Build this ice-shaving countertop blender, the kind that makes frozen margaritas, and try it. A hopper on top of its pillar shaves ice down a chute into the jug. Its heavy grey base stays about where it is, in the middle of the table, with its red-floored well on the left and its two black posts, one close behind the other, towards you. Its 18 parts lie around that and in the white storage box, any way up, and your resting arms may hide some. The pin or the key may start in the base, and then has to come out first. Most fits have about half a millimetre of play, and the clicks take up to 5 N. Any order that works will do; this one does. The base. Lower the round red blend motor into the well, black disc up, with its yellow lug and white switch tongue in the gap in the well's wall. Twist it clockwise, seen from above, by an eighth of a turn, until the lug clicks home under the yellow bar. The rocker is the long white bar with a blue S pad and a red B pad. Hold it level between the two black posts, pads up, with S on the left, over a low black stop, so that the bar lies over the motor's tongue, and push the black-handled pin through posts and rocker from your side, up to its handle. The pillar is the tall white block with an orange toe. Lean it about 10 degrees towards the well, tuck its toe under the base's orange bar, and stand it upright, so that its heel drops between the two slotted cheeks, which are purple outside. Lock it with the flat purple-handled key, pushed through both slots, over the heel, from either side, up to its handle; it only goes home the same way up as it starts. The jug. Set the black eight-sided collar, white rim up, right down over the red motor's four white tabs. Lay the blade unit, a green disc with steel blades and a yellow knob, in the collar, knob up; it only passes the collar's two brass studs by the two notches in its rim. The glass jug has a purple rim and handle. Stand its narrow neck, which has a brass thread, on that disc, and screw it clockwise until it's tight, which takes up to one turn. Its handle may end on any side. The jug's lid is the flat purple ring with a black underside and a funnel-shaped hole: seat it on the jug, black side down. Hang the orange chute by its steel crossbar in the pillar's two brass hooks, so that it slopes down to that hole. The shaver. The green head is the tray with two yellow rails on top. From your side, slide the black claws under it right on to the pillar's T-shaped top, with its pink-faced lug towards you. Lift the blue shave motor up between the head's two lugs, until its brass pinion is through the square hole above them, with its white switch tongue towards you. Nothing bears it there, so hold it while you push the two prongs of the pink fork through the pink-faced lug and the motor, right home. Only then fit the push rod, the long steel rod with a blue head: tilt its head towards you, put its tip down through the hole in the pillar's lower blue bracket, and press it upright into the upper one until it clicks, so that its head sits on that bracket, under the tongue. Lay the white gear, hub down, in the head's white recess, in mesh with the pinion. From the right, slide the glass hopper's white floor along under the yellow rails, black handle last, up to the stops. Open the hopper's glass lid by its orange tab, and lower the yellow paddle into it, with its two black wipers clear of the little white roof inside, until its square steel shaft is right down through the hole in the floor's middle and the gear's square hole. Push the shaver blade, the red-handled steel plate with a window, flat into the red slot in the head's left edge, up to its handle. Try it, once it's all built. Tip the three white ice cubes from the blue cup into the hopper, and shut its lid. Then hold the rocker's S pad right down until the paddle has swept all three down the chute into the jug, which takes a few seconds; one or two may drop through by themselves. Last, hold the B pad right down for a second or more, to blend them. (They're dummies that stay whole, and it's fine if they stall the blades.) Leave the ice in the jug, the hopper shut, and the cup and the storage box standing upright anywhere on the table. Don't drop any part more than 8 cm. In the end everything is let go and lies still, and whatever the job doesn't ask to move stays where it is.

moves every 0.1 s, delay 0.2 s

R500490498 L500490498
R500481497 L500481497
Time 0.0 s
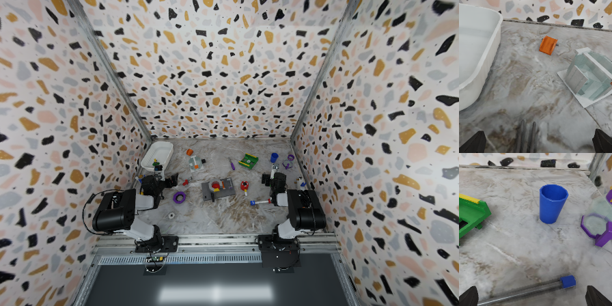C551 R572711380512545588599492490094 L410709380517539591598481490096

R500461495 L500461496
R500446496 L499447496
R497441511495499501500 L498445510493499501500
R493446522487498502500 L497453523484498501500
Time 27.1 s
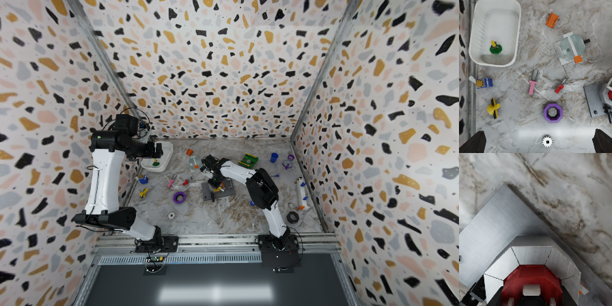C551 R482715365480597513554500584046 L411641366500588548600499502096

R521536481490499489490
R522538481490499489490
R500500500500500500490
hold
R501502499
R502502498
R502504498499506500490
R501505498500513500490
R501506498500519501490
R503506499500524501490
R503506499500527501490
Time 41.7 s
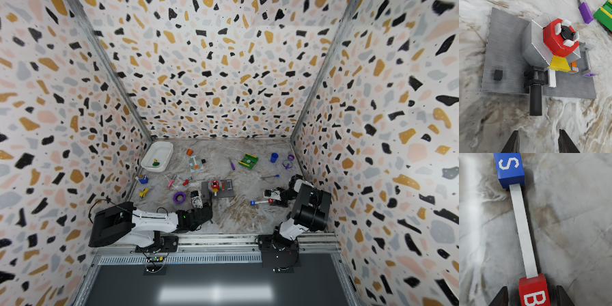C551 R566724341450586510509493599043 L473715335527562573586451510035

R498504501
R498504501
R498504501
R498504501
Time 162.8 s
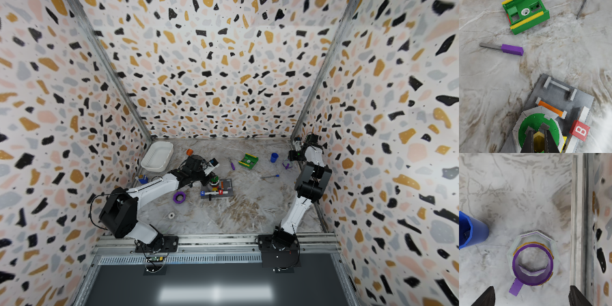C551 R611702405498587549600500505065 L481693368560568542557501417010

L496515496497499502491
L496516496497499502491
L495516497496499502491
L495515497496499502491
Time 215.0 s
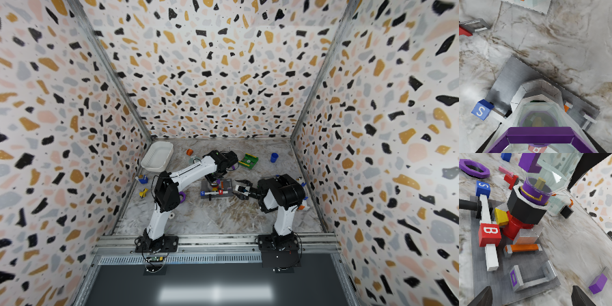C551 R511713359413523544530454583070 L479696367475592530577501563068

L499508501499499499490
L499507501
L499507500
L499508499498499499490
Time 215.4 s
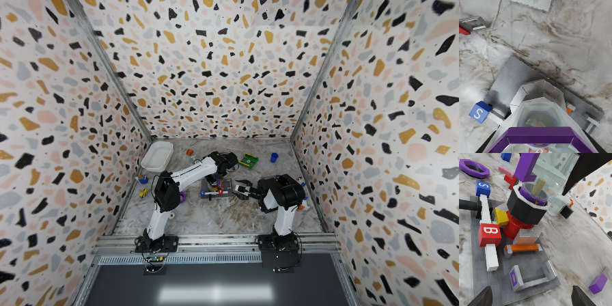C551 R511713359413523544530454583070 L479698366475592529577501563068

L499507498497499499490
L499508497496499499490
L499510496496499499490
L500512496495499499490
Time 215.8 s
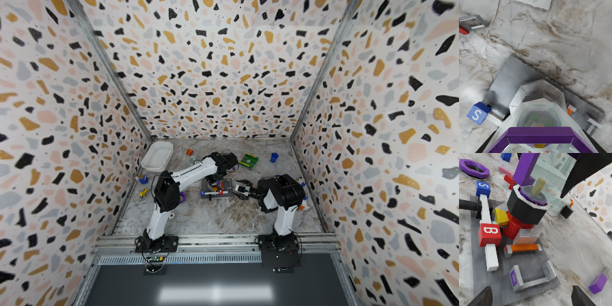C551 R511713359413523544530454583070 L479699366475592529577501563068

L499514495494499500490
L500515494494499500490
L499517493493499500490
L499519493492499500490
L500500500500500500490
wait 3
L500502500499508500490
L500504500499516500490
L501504500499523500490
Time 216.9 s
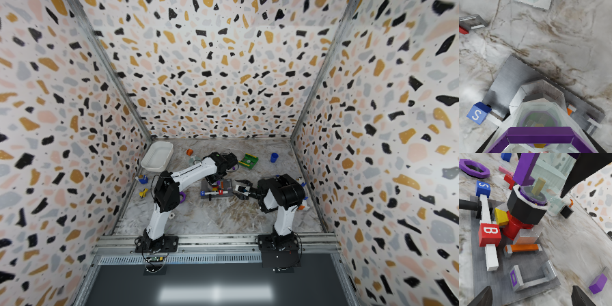C551 R511713359413523544530454583070 L479699367475592530578501563068

L502504501498527500490
L503504502498529501490
L503504501497530501490
L503504501497530501490
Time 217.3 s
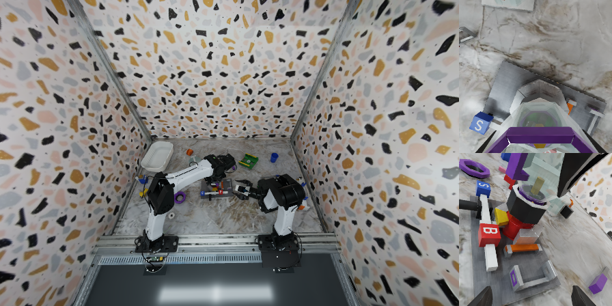C551 R511713359413523544530454583070 L478699366482592535589500546068

L503504501497530500490
L503504500497531500490
L503504500497531501490
L503504500497531501490
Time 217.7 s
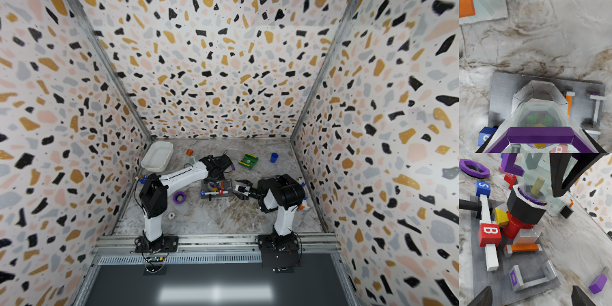C551 R511713359413523544530454583070 L479699367491592538598501520068

L503504500497531501490
L503504499497531501490
L503504499498531501490
L502504499498531501490
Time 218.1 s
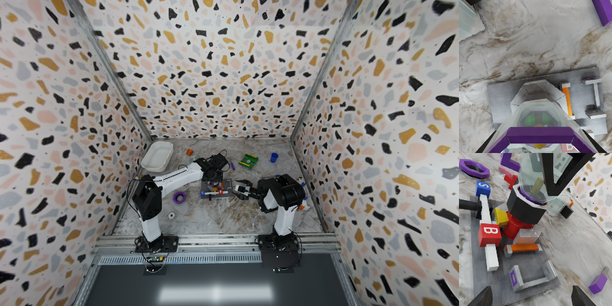C551 R511713359413523544530454583070 L479699367502592538600502492068

L501504498498532501490
L501504498497532501490
L501504497497532501490
L501505497498531501490
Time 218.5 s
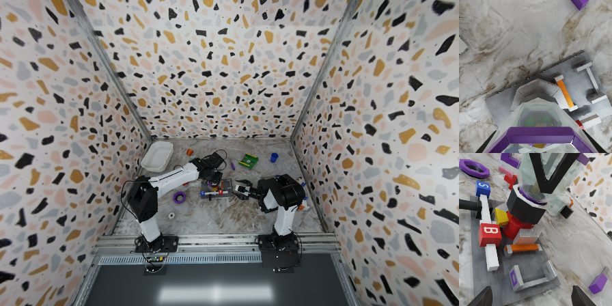C551 R511713359413523544530454583070 L479699367512593536593502465068

L501505497498531501490
L501505497498531501490
L500505497498532501490
L500504496498531500490
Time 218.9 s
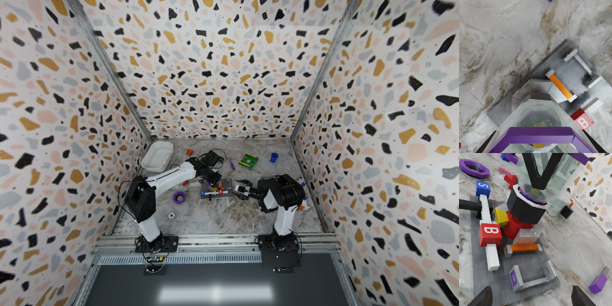C551 R511713359413523544530454583070 L480699367520593531580503440068

L500504496498529500490
L500504496498527501490
L500504497497525501490
L500504498497524501490
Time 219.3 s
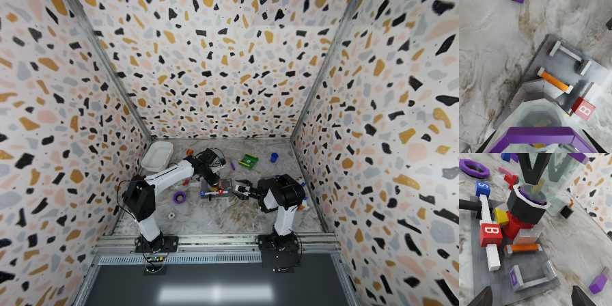C551 R511713359413523544530454583070 L480699367528593524560503420068

L500504499497524501490
L500504499497524501490
L499504499497524501490
L499504499497523500490
